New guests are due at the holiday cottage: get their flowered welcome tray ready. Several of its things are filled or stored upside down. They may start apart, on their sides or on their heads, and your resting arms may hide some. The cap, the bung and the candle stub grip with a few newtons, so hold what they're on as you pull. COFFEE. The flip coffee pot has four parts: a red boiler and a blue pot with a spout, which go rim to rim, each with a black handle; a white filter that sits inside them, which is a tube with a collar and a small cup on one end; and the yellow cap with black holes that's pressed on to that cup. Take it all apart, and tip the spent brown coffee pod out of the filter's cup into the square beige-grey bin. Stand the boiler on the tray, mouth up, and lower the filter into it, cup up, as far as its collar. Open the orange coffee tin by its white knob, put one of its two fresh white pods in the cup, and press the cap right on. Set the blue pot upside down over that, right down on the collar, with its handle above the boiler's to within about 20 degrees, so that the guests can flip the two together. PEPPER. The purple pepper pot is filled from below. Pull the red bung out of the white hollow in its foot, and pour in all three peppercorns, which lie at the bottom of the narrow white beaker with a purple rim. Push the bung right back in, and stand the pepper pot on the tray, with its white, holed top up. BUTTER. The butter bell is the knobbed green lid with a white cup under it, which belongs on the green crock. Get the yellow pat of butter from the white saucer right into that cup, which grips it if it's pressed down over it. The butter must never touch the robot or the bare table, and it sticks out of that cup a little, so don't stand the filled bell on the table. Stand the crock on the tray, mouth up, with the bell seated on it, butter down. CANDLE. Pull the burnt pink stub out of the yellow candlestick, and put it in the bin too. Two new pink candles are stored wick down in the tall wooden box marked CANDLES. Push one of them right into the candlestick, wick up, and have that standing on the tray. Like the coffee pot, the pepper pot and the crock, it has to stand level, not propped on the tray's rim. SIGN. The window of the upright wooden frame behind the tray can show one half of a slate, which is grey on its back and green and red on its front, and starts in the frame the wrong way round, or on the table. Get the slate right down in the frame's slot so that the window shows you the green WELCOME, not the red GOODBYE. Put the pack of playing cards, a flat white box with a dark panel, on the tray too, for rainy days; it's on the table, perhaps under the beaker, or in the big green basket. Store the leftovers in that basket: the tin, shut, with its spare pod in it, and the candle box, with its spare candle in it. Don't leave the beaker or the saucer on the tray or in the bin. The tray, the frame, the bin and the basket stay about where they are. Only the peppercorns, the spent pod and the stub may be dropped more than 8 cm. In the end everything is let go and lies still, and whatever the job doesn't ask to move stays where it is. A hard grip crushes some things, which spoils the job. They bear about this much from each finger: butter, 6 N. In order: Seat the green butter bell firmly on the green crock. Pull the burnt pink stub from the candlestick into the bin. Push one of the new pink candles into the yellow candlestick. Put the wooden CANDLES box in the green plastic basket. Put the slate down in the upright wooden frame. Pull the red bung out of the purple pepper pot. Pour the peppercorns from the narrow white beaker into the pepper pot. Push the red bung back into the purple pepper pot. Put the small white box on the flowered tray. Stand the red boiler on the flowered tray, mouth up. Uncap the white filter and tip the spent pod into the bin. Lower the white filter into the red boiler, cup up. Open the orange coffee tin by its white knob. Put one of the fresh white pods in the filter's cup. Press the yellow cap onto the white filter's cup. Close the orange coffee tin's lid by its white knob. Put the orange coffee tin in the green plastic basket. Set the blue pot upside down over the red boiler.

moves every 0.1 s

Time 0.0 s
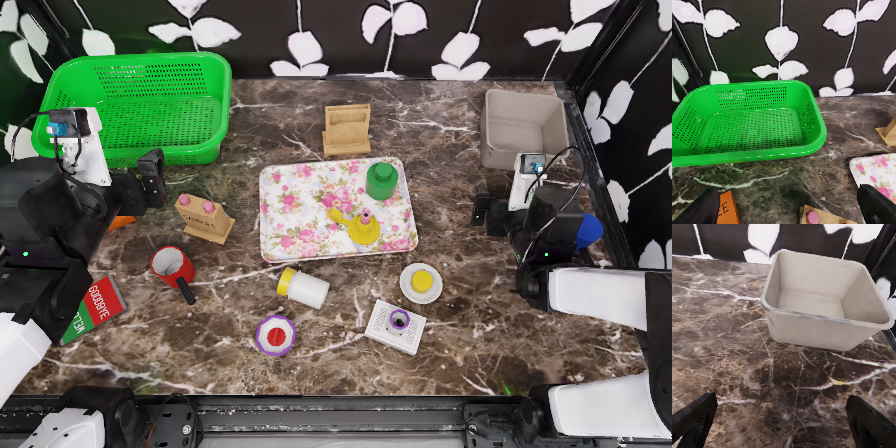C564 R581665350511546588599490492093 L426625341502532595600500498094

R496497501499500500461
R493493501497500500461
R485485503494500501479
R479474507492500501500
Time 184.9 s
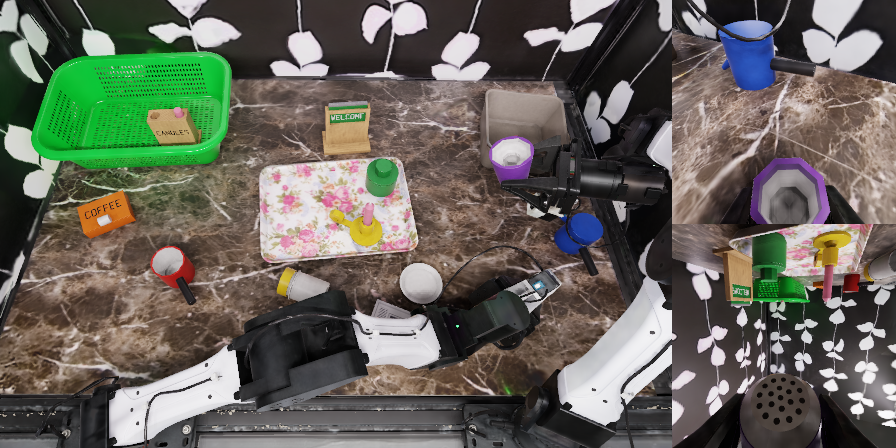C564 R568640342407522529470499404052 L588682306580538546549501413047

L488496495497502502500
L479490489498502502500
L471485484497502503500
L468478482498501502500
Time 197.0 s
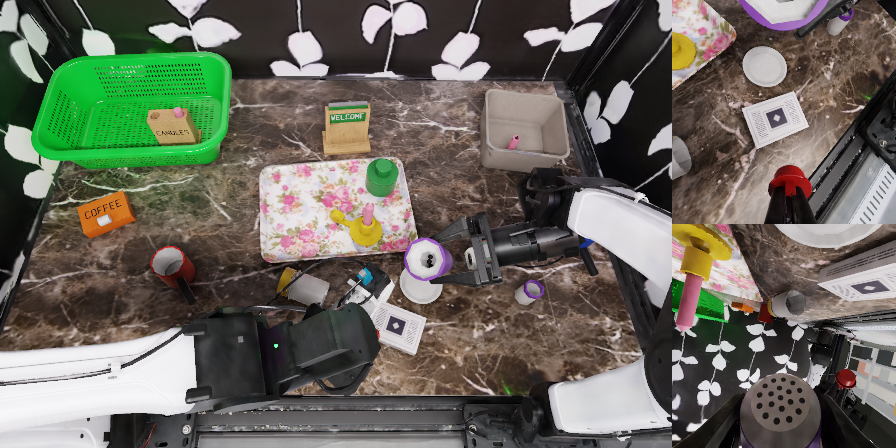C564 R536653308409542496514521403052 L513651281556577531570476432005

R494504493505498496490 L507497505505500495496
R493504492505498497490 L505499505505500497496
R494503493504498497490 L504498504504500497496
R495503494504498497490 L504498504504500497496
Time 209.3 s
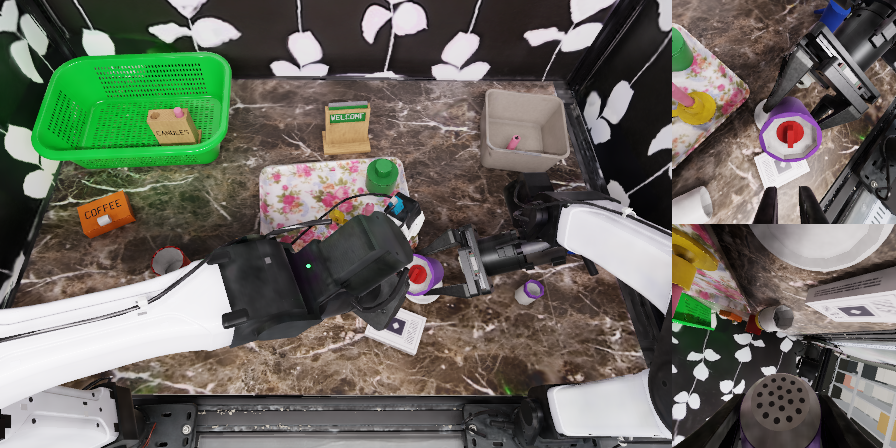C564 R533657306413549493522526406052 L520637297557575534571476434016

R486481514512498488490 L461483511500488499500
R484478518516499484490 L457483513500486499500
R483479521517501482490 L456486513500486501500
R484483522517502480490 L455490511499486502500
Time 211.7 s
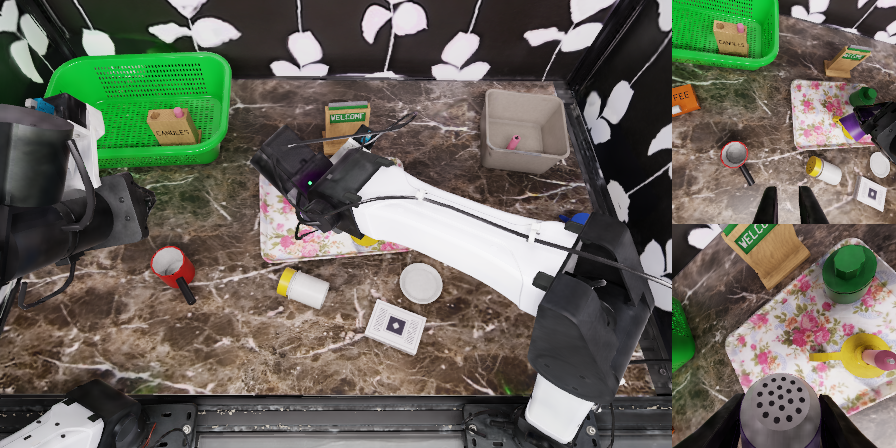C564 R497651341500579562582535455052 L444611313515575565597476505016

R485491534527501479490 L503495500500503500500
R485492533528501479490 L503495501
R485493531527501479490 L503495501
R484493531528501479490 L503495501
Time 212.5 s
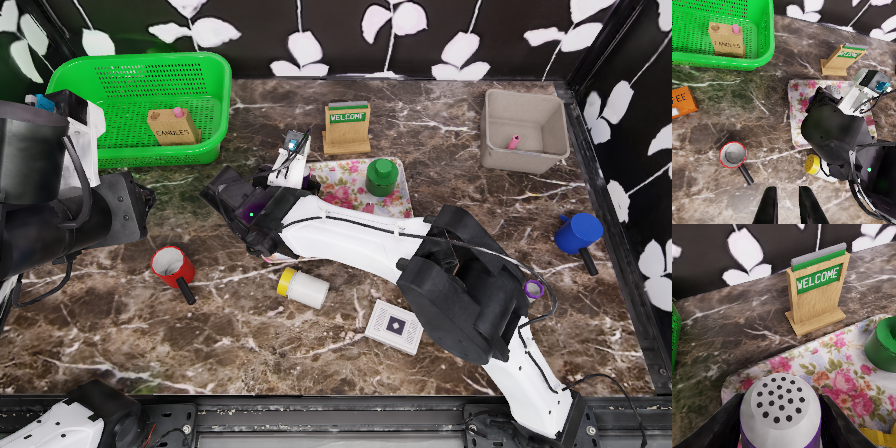C564 R485660356520547586595511472052 L445610312517575564597475503016

R482496525527502481490
R485500521524503485490
R489500516521504489490
R493496510518504493490
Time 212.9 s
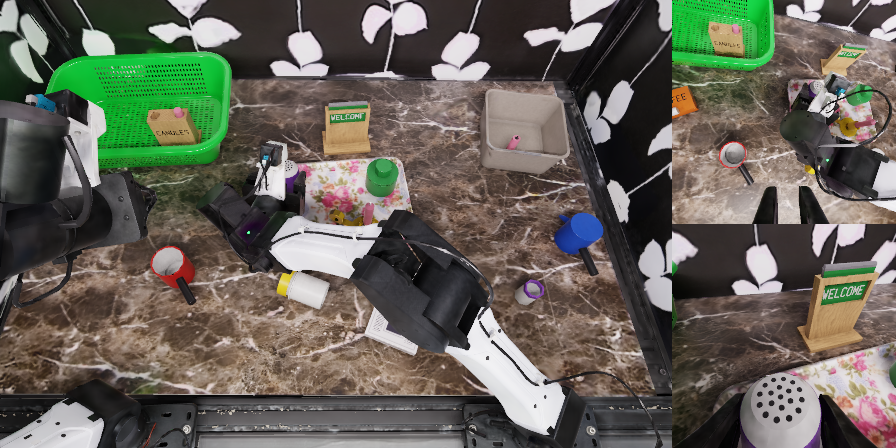C564 R480668362523529593597498477052 L445610312517575564597475503016

R496494506514505498490
R499495502511505500490
R501498500509505501490
R501499499508505501490
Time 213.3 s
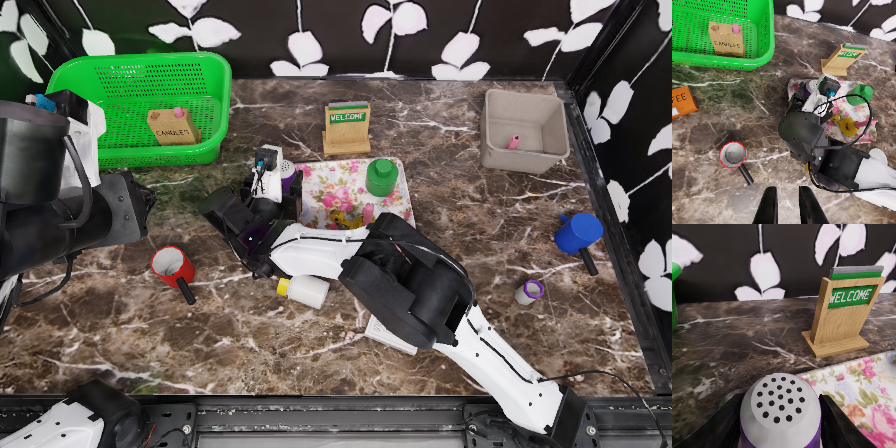C564 R479670364523524594597498477052 L445610312517575564597475503016

R502499498507505501490
R503499497506505501490
R503500497506504501490
R502501497506504502490
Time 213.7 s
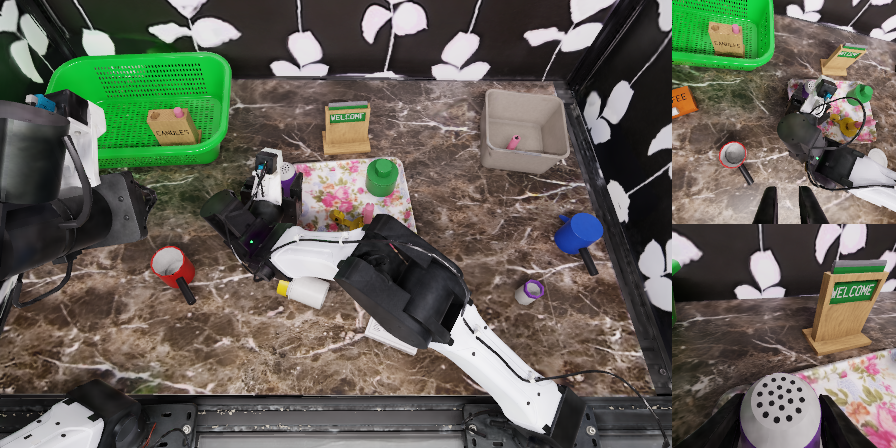C564 R479672364523523595597498476052 L445610312517575564597475503016

R503502497506504501490
R504501497505505501490
R504499497505505500490
R504496497505505500490
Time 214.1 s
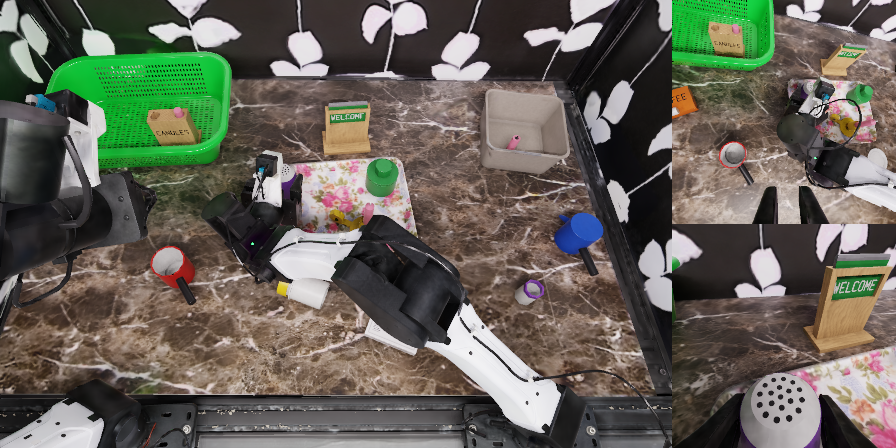C564 R479673364523522595597498476052 L445610312517575564597475503016

R504495497505505500490
R504495497505504501490
R503495497505504501490
R503495497504504501490
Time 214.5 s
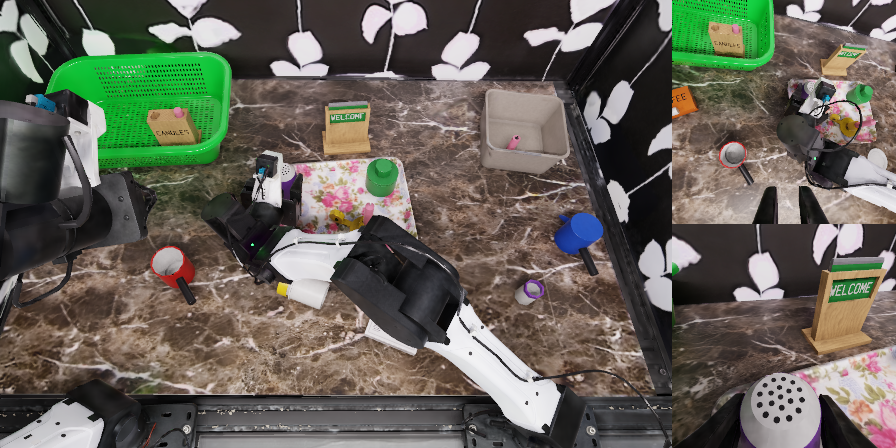C564 R479672364525520595597500475052 L445610312517575564597475503016

R503498497503503500490
R503499498
hold
hold
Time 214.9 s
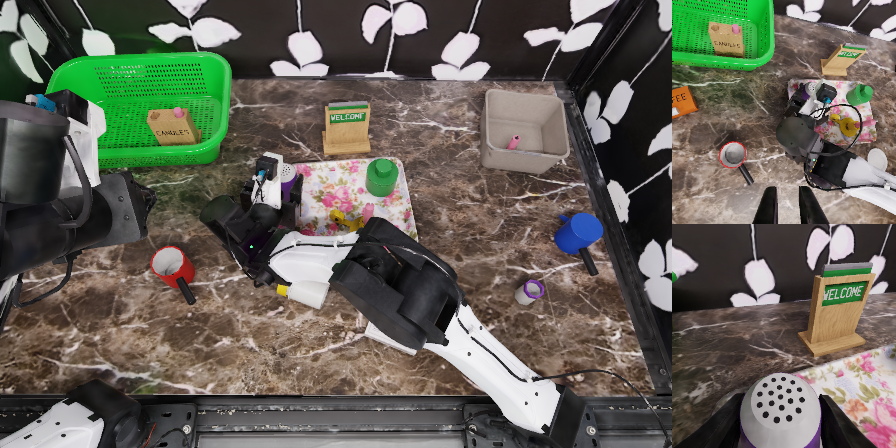C564 R479671363527518595596501472052 L445610312517575564597475503016

R501502500
R501502500
R501503500
R501502500
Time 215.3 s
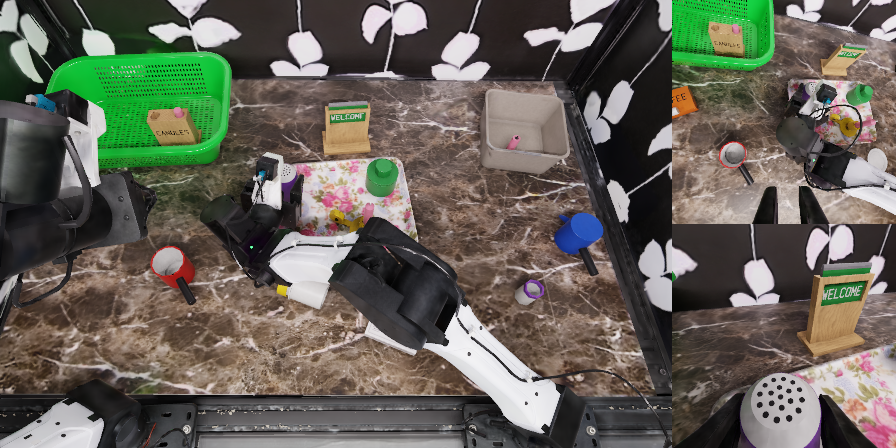C564 R479672363527518595596500472052 L445610312517575564597475503016

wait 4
R499502501
R499503501
R499504501
R499505501
R499505501
R499505501
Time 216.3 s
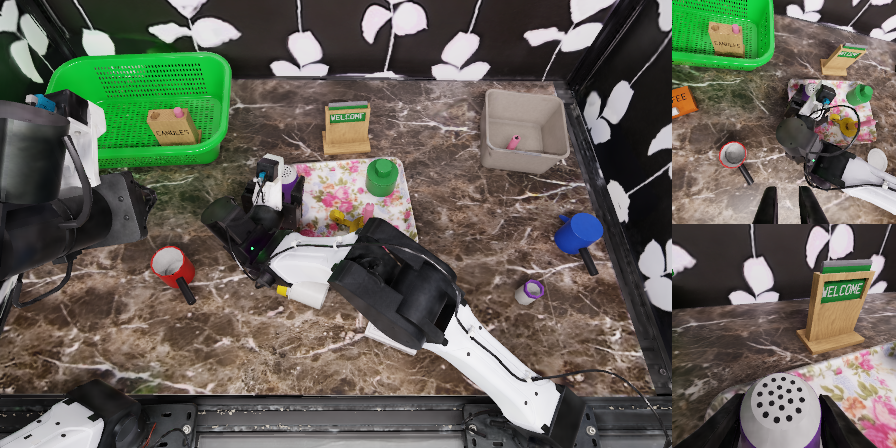C564 R480673363527518595596499472052 L445610312517575564597475503016

R499503500500500500518
R499502500501500501518
R499502500501500501513
R499503500
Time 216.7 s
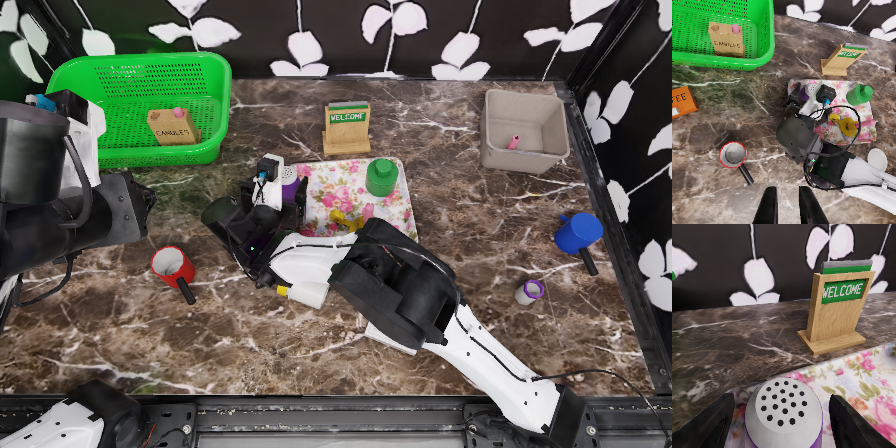C564 R479672363527517595596501472068 L445610312517575564597475503016

R498503494
R497502487
R494499476
R492497466
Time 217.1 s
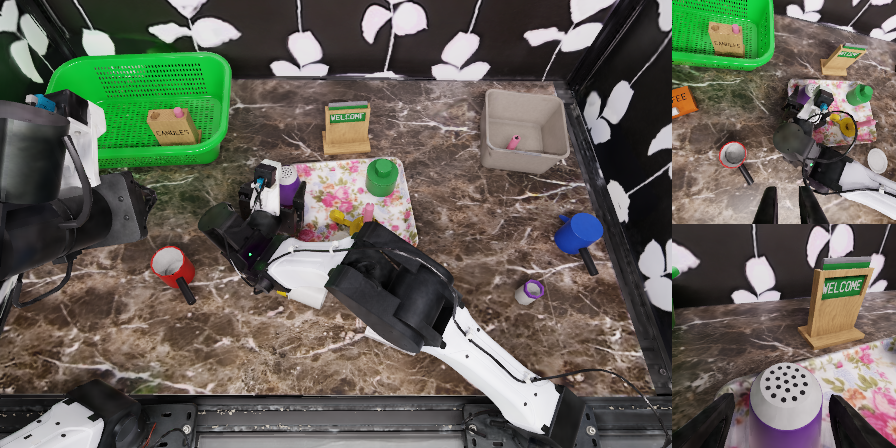C564 R478674359527517595596500473068 L445610312517575564597475503016

R490491460
R490483459
R492467471499499501500
R492455480497496500500
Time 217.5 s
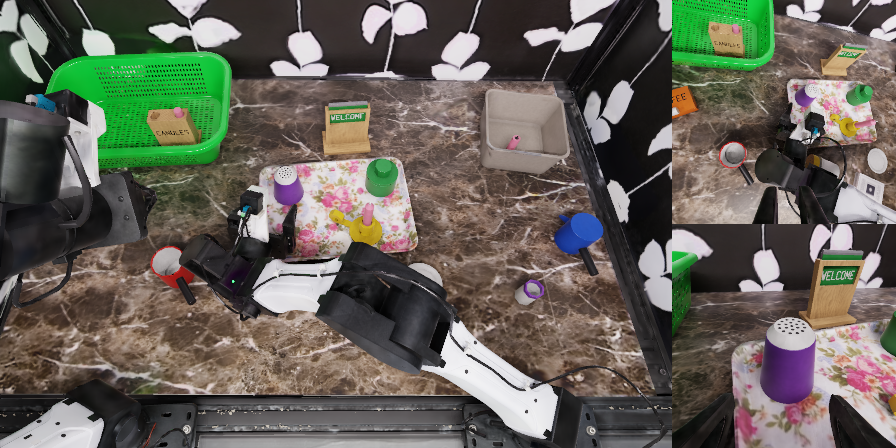C564 R474674348525518595597496475068 L445610312517575564597475503016

R500449490494491499521
R507449495490487498521
R512458493487483496511
R510465492486480496500
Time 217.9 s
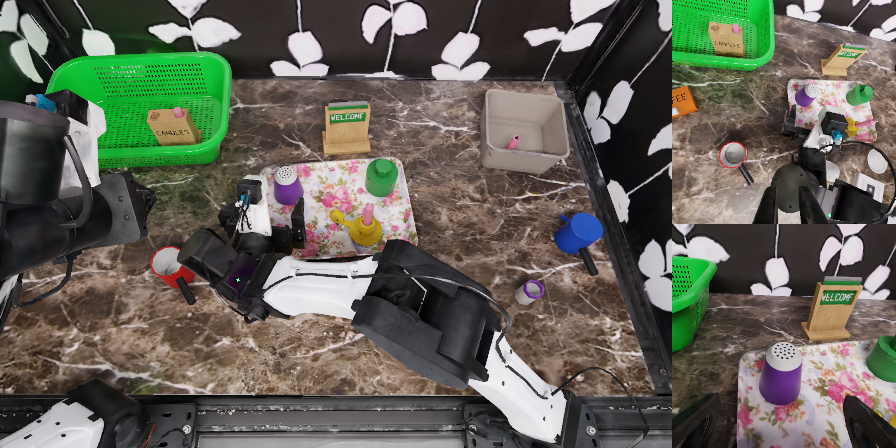C564 R476662344515526595599490487089 L445610312517575564597476503016

R512474490485478495500
R513478488485477495500
R513481484485477496500
R512483481485476496500
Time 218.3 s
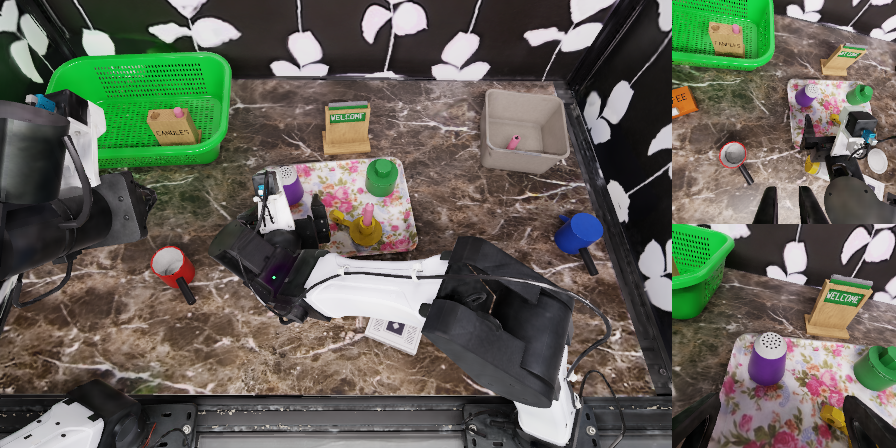C564 R483658339499540592598483508089 L445610312517575564597476503016

R514487478485476496500
R517491475484476495500
R519496473484476494500
R520497471483476494500
